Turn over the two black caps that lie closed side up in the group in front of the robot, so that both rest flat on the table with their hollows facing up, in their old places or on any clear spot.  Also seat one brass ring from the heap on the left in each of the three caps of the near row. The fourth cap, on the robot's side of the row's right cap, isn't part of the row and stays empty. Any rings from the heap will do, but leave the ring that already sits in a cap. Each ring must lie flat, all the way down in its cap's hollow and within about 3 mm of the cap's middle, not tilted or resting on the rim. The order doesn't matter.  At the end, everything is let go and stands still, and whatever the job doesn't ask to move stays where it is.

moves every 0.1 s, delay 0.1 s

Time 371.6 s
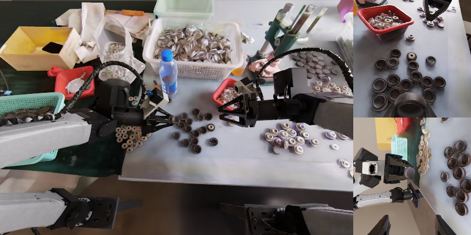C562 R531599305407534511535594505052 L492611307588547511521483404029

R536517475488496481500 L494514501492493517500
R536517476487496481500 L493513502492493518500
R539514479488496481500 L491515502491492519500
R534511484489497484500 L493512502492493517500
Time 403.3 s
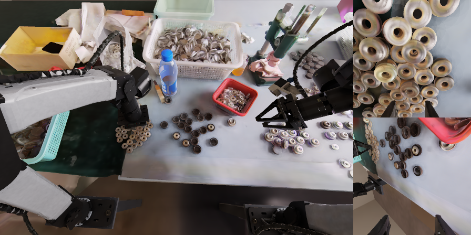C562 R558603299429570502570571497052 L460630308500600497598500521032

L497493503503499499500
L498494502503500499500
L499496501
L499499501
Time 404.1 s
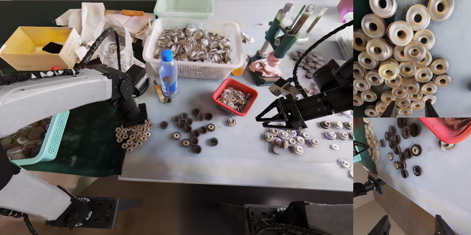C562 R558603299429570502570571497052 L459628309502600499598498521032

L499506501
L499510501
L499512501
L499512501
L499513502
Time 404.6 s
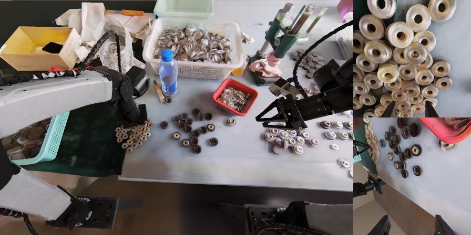C562 R558603299429570502570571497052 L459630309502600500598498521032

L499514501
L499516500
L499516499
L499513499
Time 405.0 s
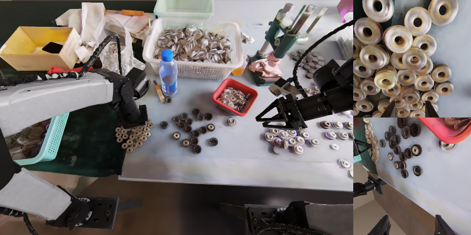C562 R558603299429570502570571497052 L459632310503600501598497521032

L499510500
L499508500
L499508499
L499508499
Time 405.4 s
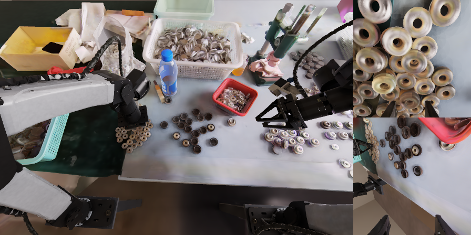C562 R558603299429570502570571497052 L459633310503600501598497521032

L499508499
L499506498
L499503499
hold
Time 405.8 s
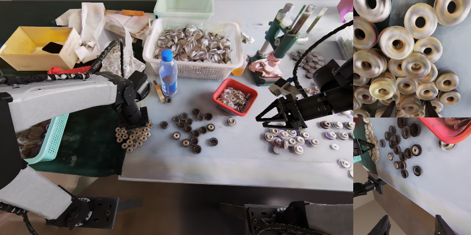C562 R558603299429570502570571497052 L459634310502600499598498521032

hold
L500500500500500500483
L500500500500500500483
L500500500500500500490
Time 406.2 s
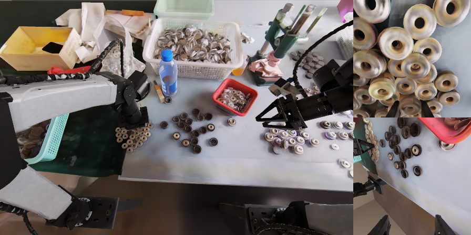C562 R558603299429570502570571497052 L459634310502600500598498521021

L500500499500500500494
L500500499500500500494
L500500499500500500494
L500500499500500500504
hold
L500489499
L500478499
L514476496
L530475495
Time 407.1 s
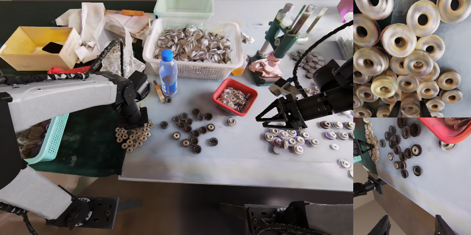C562 R558603299429570502570571497052 L458633309500600498598500521021

L543476494
L534482493
L532487493500497499500
L533491491498496500500
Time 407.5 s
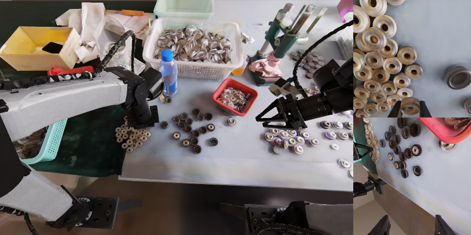C562 R558603299429570502570571497052 L470628307502600501598498519021

L541491490498496500500
L534492491
L533493491499497500500
L535494490499496500500
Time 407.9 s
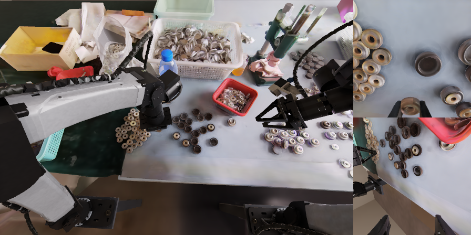C562 R558603299429570502570571497052 L481627304501600500598499519021

L542494490499497500500
L533494490
L532496490
L534497490499497500500
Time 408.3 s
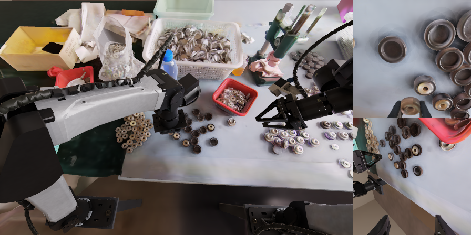C562 R558603299429570502570571497052 L492626302501600500598499519021

L539498490499497500500
L533499489
L527499489
L521498492499497500500
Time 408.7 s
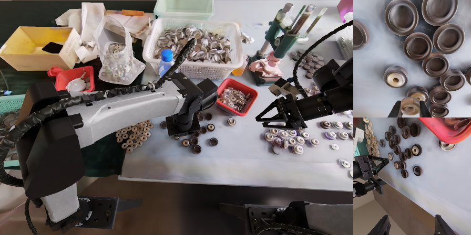C562 R558603299429570502570571497052 L503628299501600501598499519021

L522497494
L520498493
L518498492
L514498493
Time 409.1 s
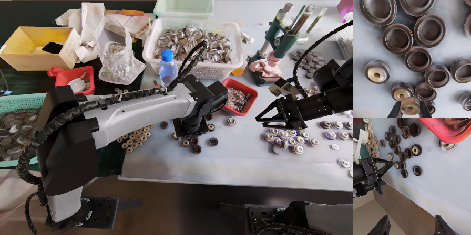C562 R558603299429570502570571497052 L508628298502600501598498521021

L512497494
L512497495
L512497494
L512498494
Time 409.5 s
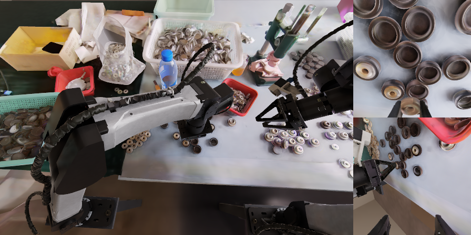C562 R558603299429570502570571497052 L511628298502600501598498521021

L509498494
L506497495
L504497496
L504496496
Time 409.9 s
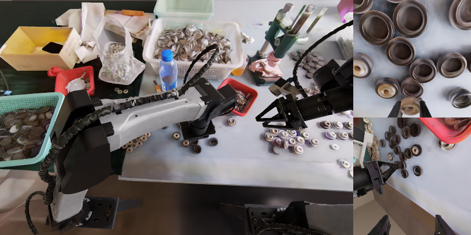C562 R558603299429570502570571497052 L512629297501600501598498521021

L504497497
L504497497
L503497497
L502499497
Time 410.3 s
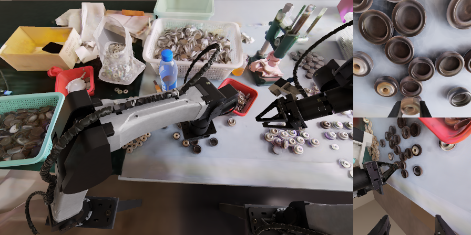C562 R558603299429570502570571497052 L513628297502600501598498522021

L501500497
hold
hold
hold
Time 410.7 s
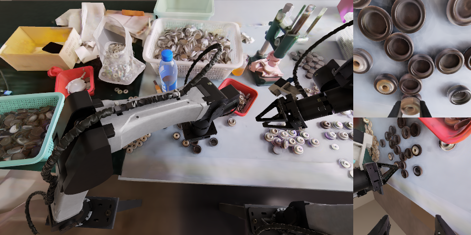C562 R558603299429570502570571497052 L513628296501600500598499522021

hold
L500505500
L499508500
L499511500
L498512500
L499513500
L499513501
L500514501
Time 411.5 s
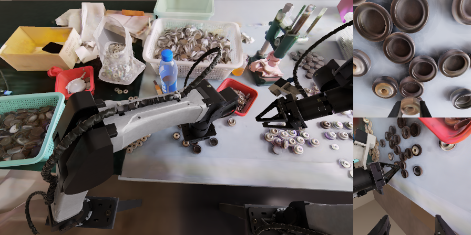C562 R558603299429570502570571497052 L513630296501600500598499522021

L500513501
L500510501
L500507501
L499505501
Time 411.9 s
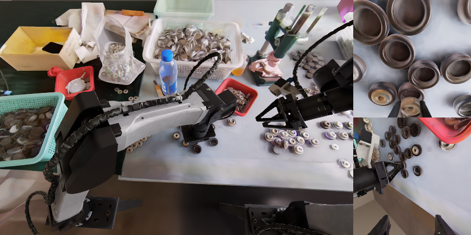C562 R558603299429570502570571497052 L513632296501600500598499522021

L499505501
L498505500
L498505500
L499503501
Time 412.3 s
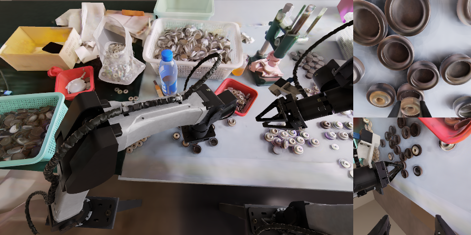C562 R558603299429570502570571497052 L513633296501600500598499522021

hold
hold
hold
hold
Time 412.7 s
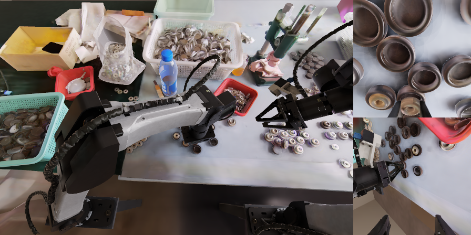C562 R558603299429570502570571497052 L513634296501600500598499522021

L500500500500500500514
L500500500500500500511
L500500500500500500507
hold
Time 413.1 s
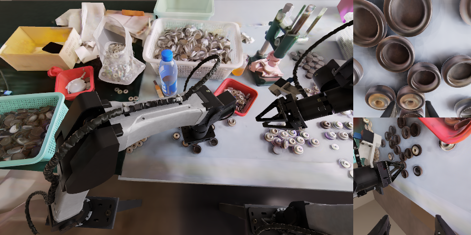C562 R558603299429570502570571497052 L513634296501600500598499522032

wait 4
L500489500
L500478500
L494465498500500500540
L487456496500500500540
L481460493500500500540
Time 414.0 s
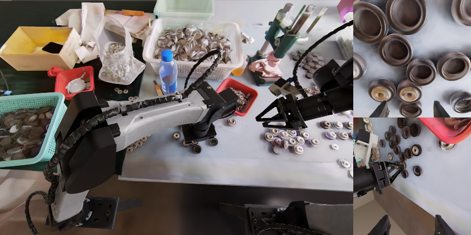C562 R558603299429570502570571497052 L512630295500600499598500522071

L481462494501500499522
L482469496501500499513
L482479497
L484484497
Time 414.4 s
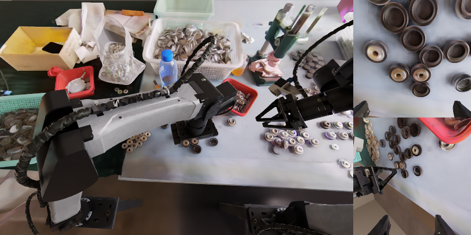C562 R558603299429570502570571497052 L509622294501600500598499522092

L485485497
L487482498
L487481498
L489482499
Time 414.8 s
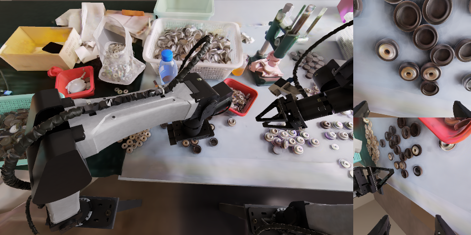C562 R558603299429570502570571497052 L506622293500600499598501521092

L491484499
L494486500
L494487500
L494487500
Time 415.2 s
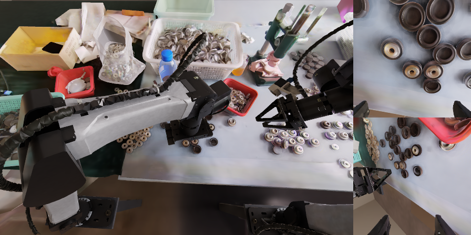C562 R558603299429570502570571497052 L505621293500600499598500521092

L494487500
L495488500
L497493500
L498498500
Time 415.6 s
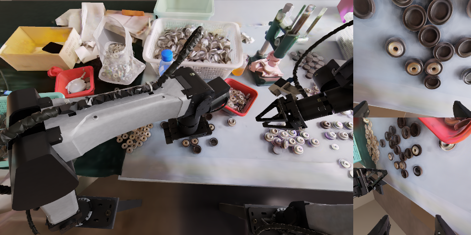C562 R558603299429570502570571497052 L504617293502600500598498522092

L499502500
L500502500
L500502500
L500502501
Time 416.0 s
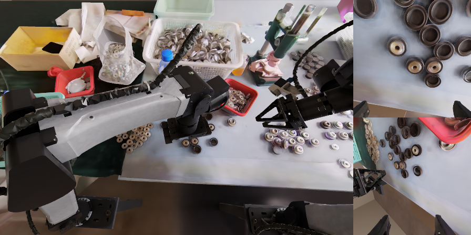C562 R558603299429570502570571497052 L503617293501600500598499522092

L500502501
L500502501
L500502501
L500502501
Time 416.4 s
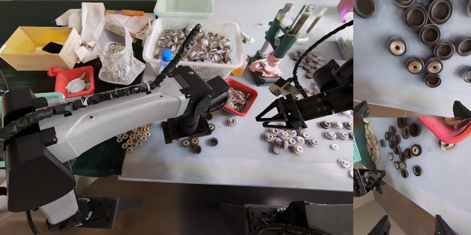C562 R558603299429570502570571497052 L503617293501600500598499522092

L500502501
L500502500
hold
hold
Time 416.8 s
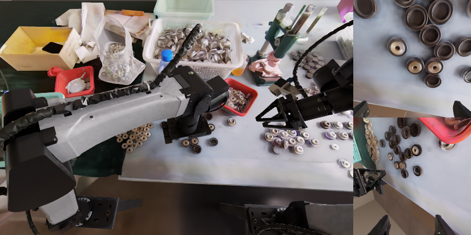C562 R558603299429570502570571497052 L503617293501600500598499522092

hold
hold
hold
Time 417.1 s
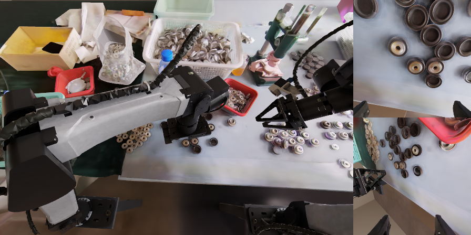C562 R558603299429570502570571497052 L503617293501600500598499522092

hold
hold
hold
hold
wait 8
done
